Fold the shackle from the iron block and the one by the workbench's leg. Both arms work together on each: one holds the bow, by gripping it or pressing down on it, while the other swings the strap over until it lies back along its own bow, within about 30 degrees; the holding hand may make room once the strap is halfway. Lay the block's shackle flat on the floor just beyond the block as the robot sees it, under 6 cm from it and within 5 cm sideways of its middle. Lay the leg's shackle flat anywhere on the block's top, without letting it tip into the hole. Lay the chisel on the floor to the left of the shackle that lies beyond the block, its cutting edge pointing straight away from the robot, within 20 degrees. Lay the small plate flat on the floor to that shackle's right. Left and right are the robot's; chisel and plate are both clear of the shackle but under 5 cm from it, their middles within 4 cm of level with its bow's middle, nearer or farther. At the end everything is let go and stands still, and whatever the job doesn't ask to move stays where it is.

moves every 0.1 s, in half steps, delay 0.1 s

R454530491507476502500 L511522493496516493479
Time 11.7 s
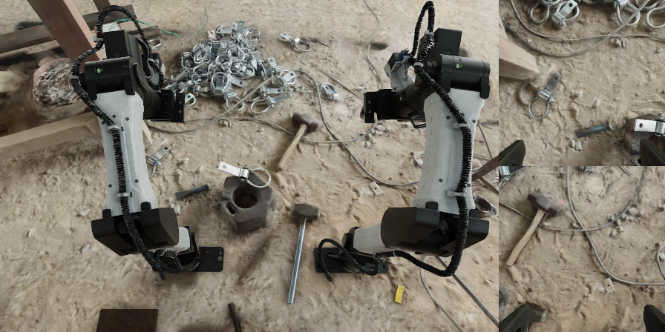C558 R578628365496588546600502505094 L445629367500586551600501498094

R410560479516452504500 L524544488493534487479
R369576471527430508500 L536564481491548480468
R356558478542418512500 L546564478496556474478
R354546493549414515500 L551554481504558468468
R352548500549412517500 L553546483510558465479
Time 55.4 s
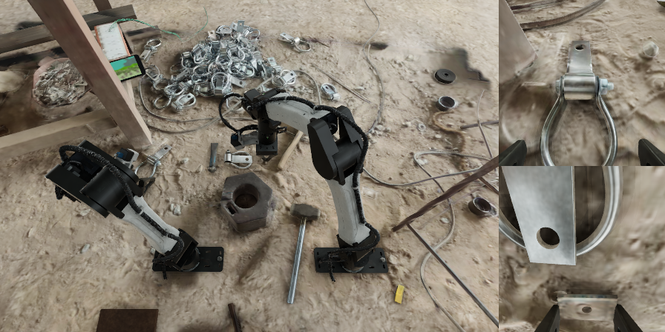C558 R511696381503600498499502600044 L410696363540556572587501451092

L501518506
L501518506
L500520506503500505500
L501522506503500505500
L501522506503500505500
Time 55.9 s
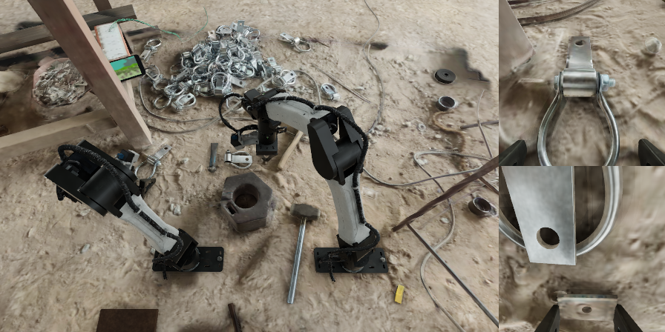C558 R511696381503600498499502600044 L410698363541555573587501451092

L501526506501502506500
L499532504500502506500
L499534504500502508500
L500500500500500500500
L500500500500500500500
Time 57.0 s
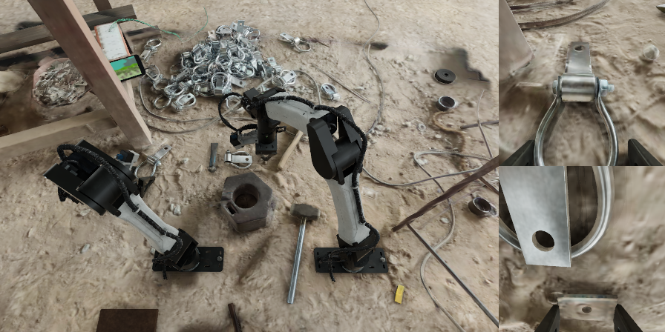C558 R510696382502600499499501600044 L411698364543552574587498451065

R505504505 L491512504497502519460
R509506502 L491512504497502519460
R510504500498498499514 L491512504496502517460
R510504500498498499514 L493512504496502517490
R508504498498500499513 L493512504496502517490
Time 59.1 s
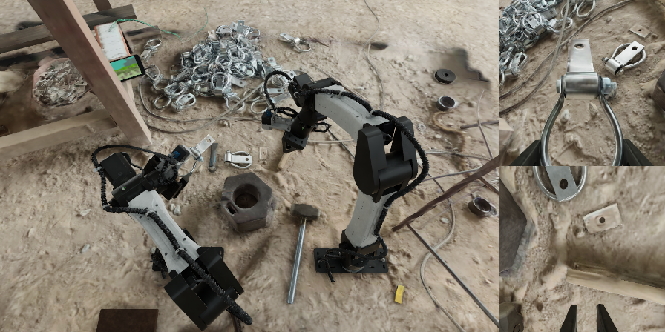C558 R528678371462592496539520590009 L457666349543554572570531435065

R491466449498550589491 L644478491470558479490
R475476451495538586500 L623468498469552483490
R469482456494530582500 L606462504472544486490
R466478471497520569500 L581464509481530490490
R470476479500514558500 L564466509486522493490
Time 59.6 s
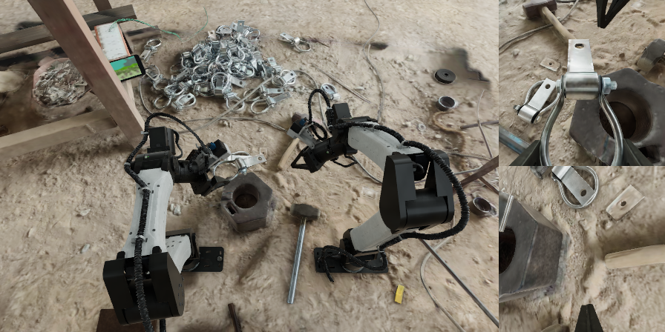C558 R530681358427568502549551571000 L483666346572562531539501408065

R474466494508508541500 L538466511499510496490
R480464501513504528500 L520468514505504497490
R483464506517500518500 L508470515509498496490
R489470505516500515500 L506470515511500495490
R490474502513500511500 L506470515513500495490
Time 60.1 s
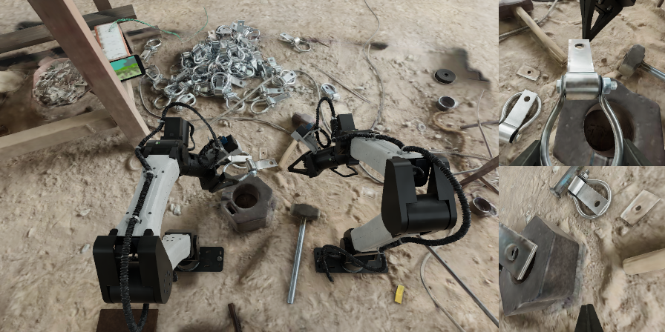C558 R528680357419559504545558567000 L487666345573564523535495406065

R492476500513500511500 L506470517514500497490
R492478500513500509500 L506470517516500496490
R492478500513500509500 L506470517516500496490
R492478500515500509500 L506470517515500494490
R492478500515498509500 L506470517515500494490
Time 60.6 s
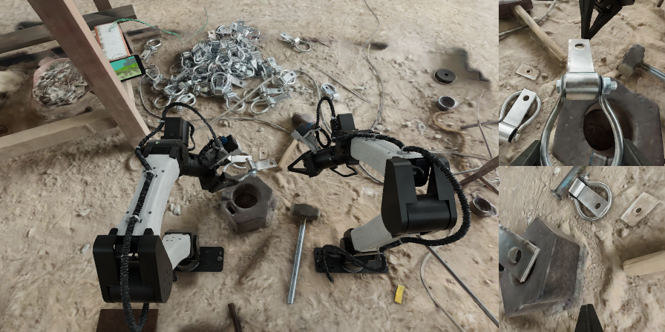C558 R528680357419558504545559567000 L487666345573564523535494406065

R492478500515498509500 L506470517513500495490
R493480498513498509500 L508470515513500495490
R493480498513498509500 L508470515515500494490
R491480498513498509500 L508468516515500494490
R493480498513498509500 L508468516516500496490
R493480498513498509500 L508470515513500495490
R493480498513498509500 L506470515513500495490
R493480498513498509500 L508470515515500494490
R494480500513498509500 L508468516516500496490
R494482500512500507500 L508468516516500496490
R496488501510500506500 L506470515515500494490
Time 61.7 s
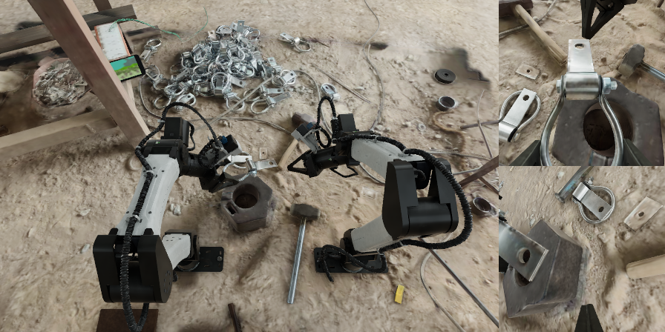C558 R528678357417556505544558569000 L487666345573565523535494407065

R496492501507500504500 L508468515515502494490
R496494501 L508468515515502494490
R499494502 L508468515515502494490
R498494500 L508468516515502494490
R498496500 L508468516515502494490
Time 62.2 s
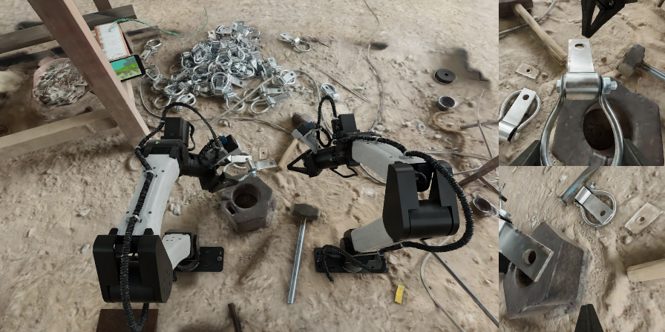C558 R528678357417555506543557570000 L487666345573565523535493407065

R471508499501500512500 L506486509510502498490
R444522499499498521500 L502502501502502501490
R442522500499498521500 L502506501500500502490
R429518505499498527500
R420514512498500532500 L505496503506502499490
R435508510498500525500 L505494505508502498490
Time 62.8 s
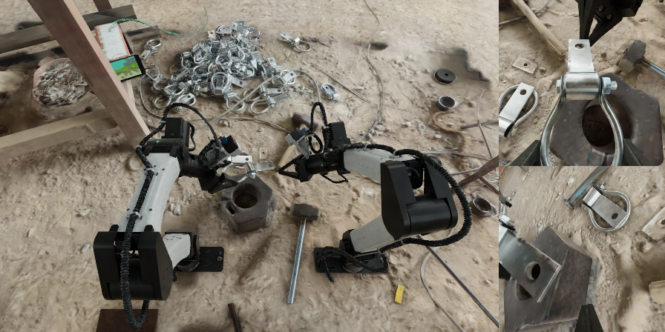C558 R518684355411546504536564568000 L486667345571567522536492407065

R458470513502500518500 L507492504507502496490
R478432520507502513500 L507492504507502496490
R487412514508502508500 L507492504507502496490
R488396511510500506500 L507492504507502496490
R486396503505498505500 L507492504509502496490
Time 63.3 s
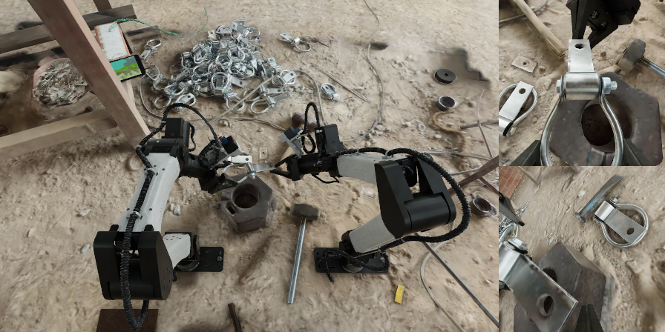C558 R515677357409540506534566567000 L486668345570568521536491407065

R484400494 L510490506509502496490
R474406486499496502500 L509490504509504494490
R466412478497496503500 L509488504509504494490
R454422474 L509490504509502494490
R447432476 L509490504507502494490
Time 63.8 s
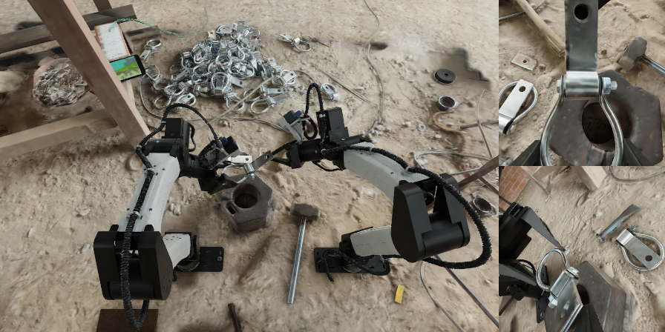C558 R510661355407538504530566569000 L486668345570568521536491407065

R437448479 L509490504507502494490
R432458482 L509488504507502494490
R427476487504508499500 L509488504507502494490
R425484498511510501500 L509488504509502494490
R435498504513510503500 L509488504509502494490
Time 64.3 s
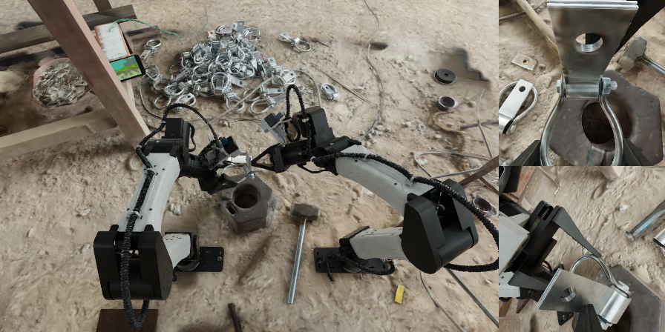C558 R498657347409541498529569566000 L486668344570568521536491407065

R444514508511512503500 L509488504507502494490
R457534511509512502500 L509488504509502494490
R464544513507512502500 L509488504509502494490
R475528516509512502500 L509488504509502494490
R482510519509510504500 L509488504507502494490
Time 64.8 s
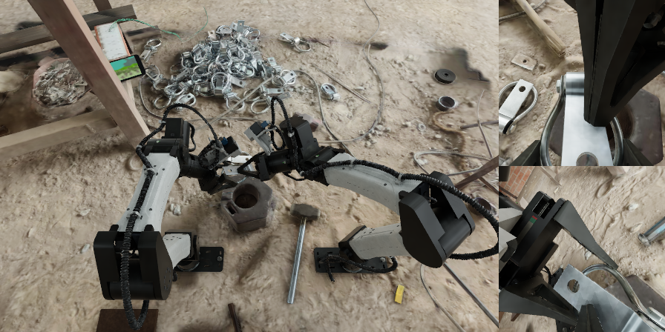C558 R491663344409541499530569566000 L486668344570568521536491407065

R484496520511508503500 L509488504507502494490
R488496519511508503500 L509488504507502494490
R514484523509508502500 L509488504507502494490
R540468527509506502500 L509488504509502494490
R543466524507506502500 L507490504507502494490
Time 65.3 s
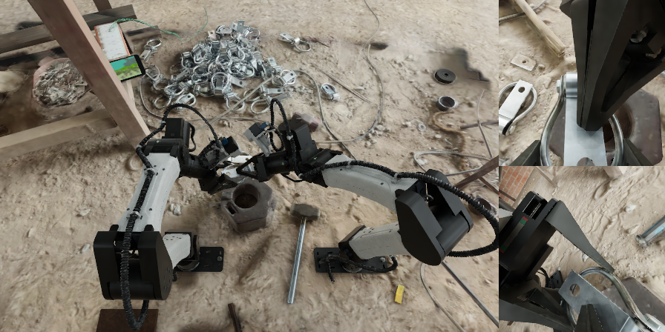C558 R492663347409541502532568566000 L486668344571567521536491407065

R555452513509502504500 L506492507507502496490
R561446505511498501500 L505492505507502496490
R558446502511496501500 L503492505508500498490
R563446497511494503515 L504510509508500490490
R567454489507492502515 L507528511510502483490
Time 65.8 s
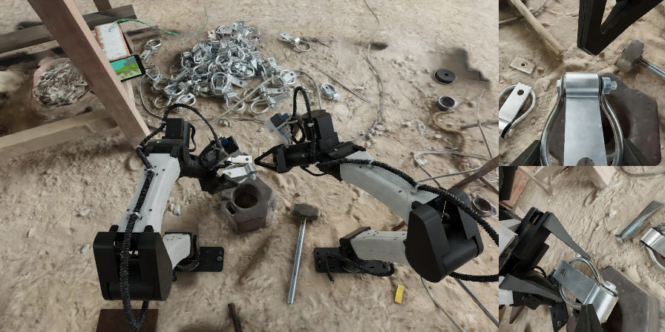C558 R505657350408540506534567566003 L487668344572566521535491407065

R567462487506492500511 L506536515512502481490
R570460485506492500520 L503532522516500480490
R569460481507490502520 L503524530517502479490
R569464481507490502510 L503522528517502479490
R542472477505488503500 L502510526517502485490
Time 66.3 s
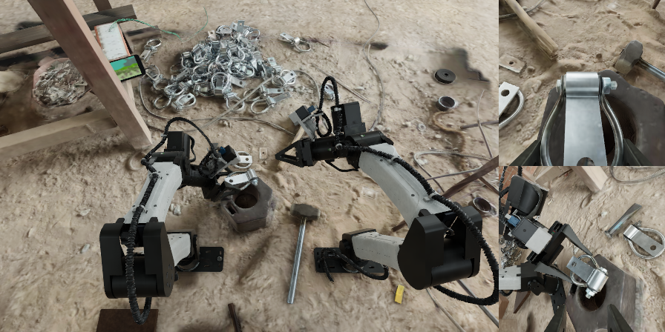C558 R521651351409539509535567566034 L488677344579558520534486407065

R531480476502488501515 L501504522516502488490
R530488478498488500515 L501498520516502490490
R534484487498492500508 L500502516512500491490
R530484488500492502500 L499506513511500493490
R523486484500492502500 L499504513509500494490
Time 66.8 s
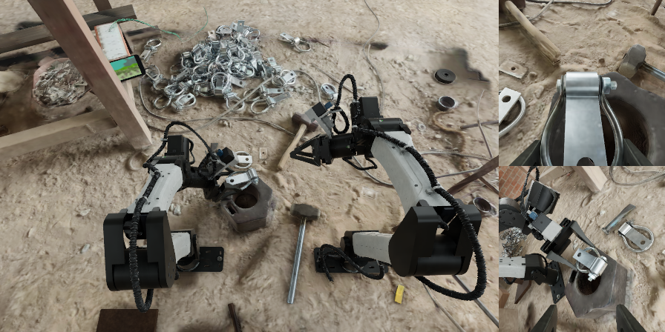C558 R529648350408539507533565568049 L488679345582553522532489406065

R513488484499494502500 L497502513507500494490
R509488487499494502507 L497500513507500496490
R510486491499494502507 L497498511507500496490
R513484495 L497498511507500496490
R515486494 L496498509505500497490
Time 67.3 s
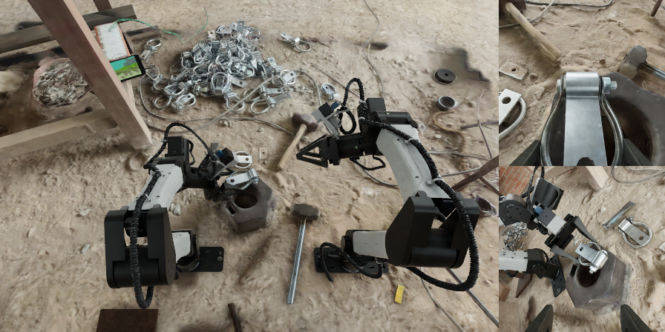C558 R532648349408540506533564569055 L488679345583552522532489406065

R513486493 L496498509506498499490
R506488492 L498498509506498499490
R500488494497496505500 L498498509506498499490
R496488493 L498498509506498499490
R497488495 L498498509
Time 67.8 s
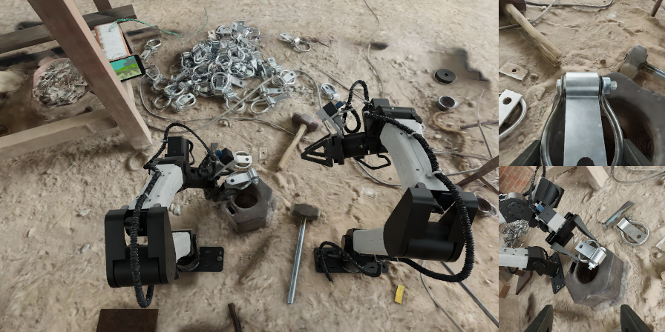C558 R534647349408540505532564570055 L488679346583551522532489406065

R497490497 L498496509
R497490497 L498496507
R498490499 L498496507
R498490499 L498496507
R498490499 L498496507
R498490499 L498496507
R498490499 L498496507
R500492498 L497496505
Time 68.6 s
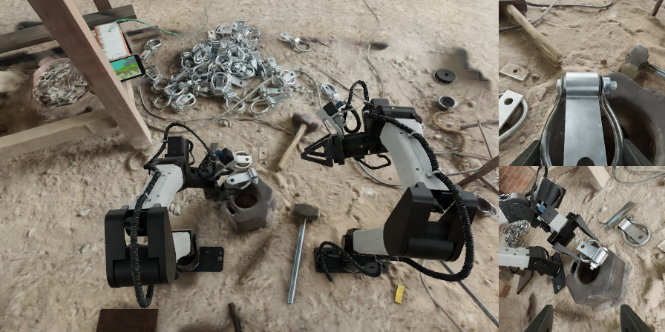C558 R534646349408539505531565570055 L488679346583551523532491406065

R499494496 L499496504
R499498496
hold
hold
hold
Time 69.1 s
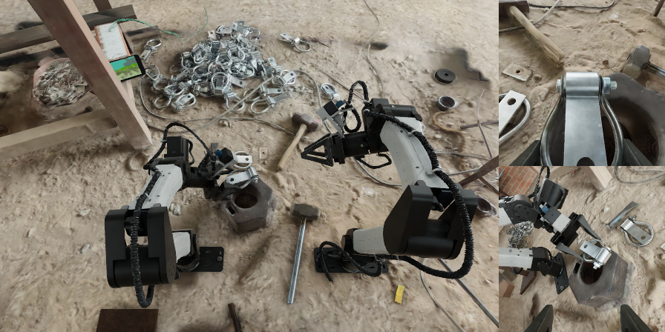C558 R534646349408538504530566569055 L488679346583551524532491406065

L498504500
L496510499
L496514499
L496516499
L496518501
L496518501
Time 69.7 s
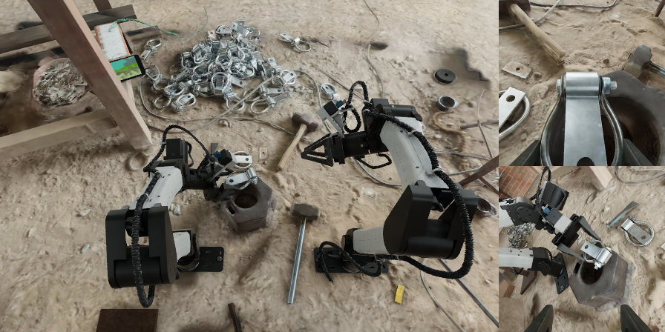C558 R534646348408538504530566569055 L488681346583550525534491406065

L499520502
L500522502
L500520502
L500522502
L500524500
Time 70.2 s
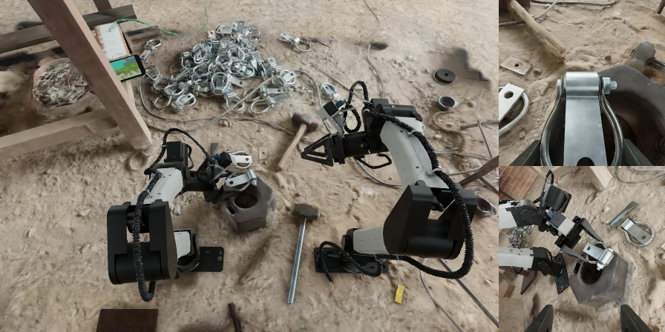C558 R534646348408538504530566569055 L487683346583549525533492406065

L498526499
L497530497
L499532494494502501490
L500500500500500500490
L500500500500500500490
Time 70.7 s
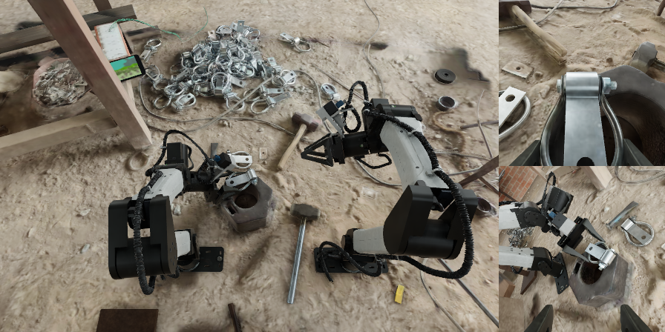C558 R534646348408538504530566569055 L488684347585546526533493406065

hold
hold
hold
L500504498499500502516
L500504498499500502516
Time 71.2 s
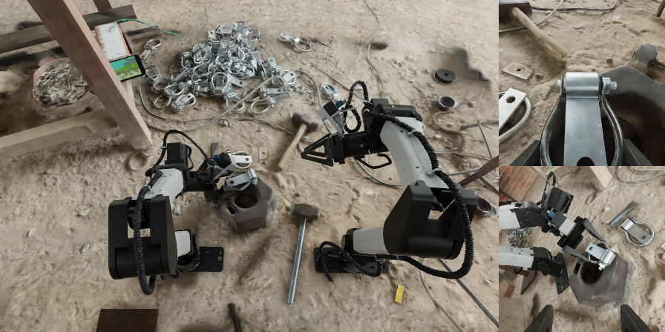C558 R534646348408538504530566569055 L488684347585546526533493406065

L500502498499500502515
L498506499
L496508499
L496510499
L496510499
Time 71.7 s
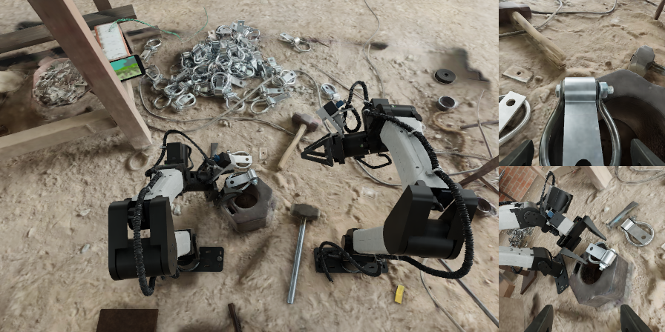C558 R534646348408538504530566569055 L488683347586545526532493405080

L496510499497498505500
L496480499497498505500
L496452501497498505500
L467444510500490515500
L440452515499480521500
L428476508494476526500
L419496499487480532500
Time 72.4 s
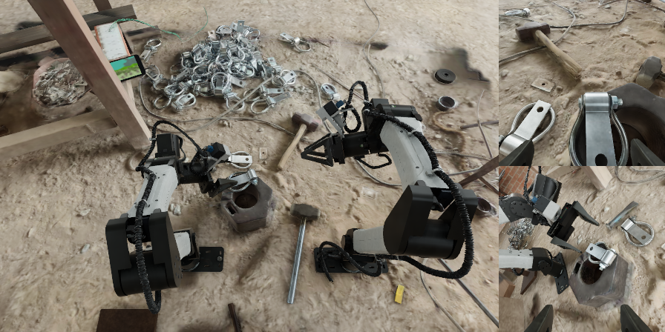C558 R534646348408538504530566569055 L482672352581545537541502409080

L416500500482484535500
L410502504480484536500
L433512494479492530500
L443516485475496525500
L449516484473498523500
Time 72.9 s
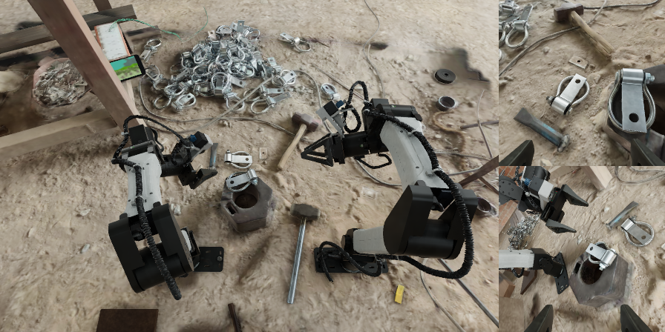C558 R534646348408538504530566569055 L468668355570556545550507414080

L448512488474498521500
L454512489476500518500
L461514485475500516500
L473516482479502514500
L477514481478502512500
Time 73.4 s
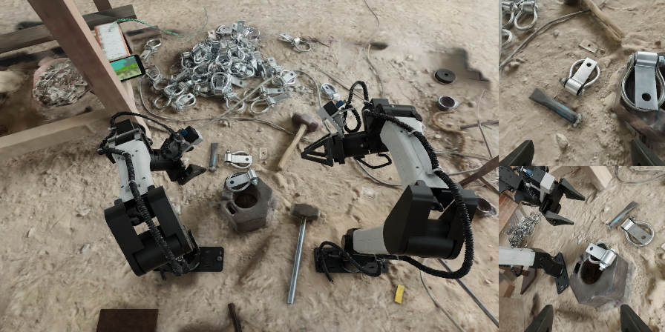C558 R534646348408538504530566569055 L460667357564562544552506415080

L477514481478502510500
L475512483478502510500
L475512483480502509500
L475512483480502509500
L479512483480502509500
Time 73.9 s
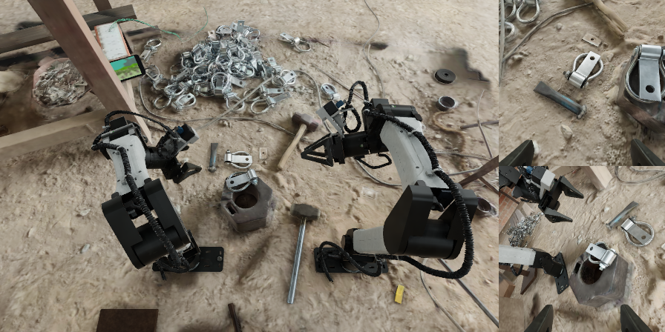C558 R534646348408538504530566569055 L457666358563565543553505415080

L485512481480504509500
L491514480481504507500
L493514479481504507500
L493516479481502507500
L493516481481502507500
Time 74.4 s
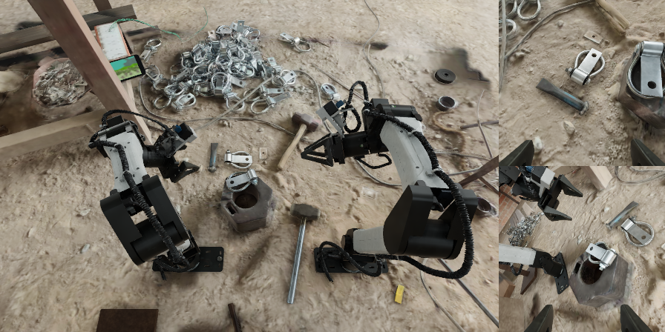C558 R534646348408538504530566569055 L456666358562566542552505415080

L493514481483502506500
L493514481483502506500
L493514481483502506500
L493514481483502506500
L493514481483502506500
L493514481483502506500
L494512483484502504500
L497510486488502503500
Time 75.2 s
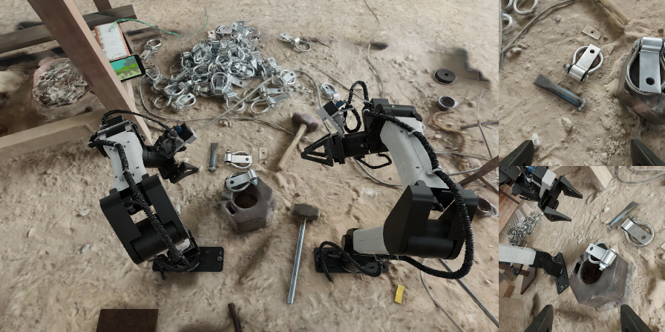C558 R534646348408538504530566569055 L456667357561569539552503414080

L498506490492502502500
L498504492494500501500
L499502494
L499502496
hold
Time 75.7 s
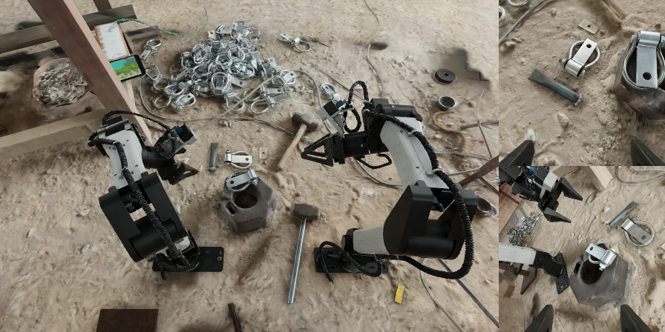C558 R534646348408538504530566569055 L455668356561570537551501414080

hold
hold
hold
hold
hold
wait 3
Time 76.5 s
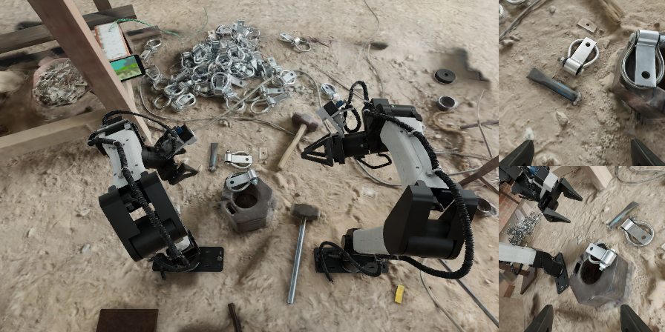C558 R534646348408538504530566569055 L455668355561570537551500414080

hold
hold
hold
hold
hold
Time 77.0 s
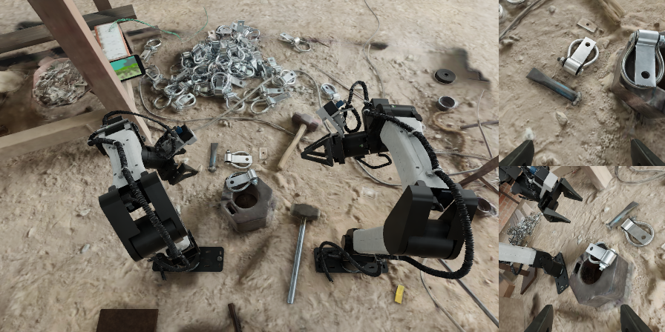C558 R534646348408538504530566569055 L455668355561571536551500414080

done
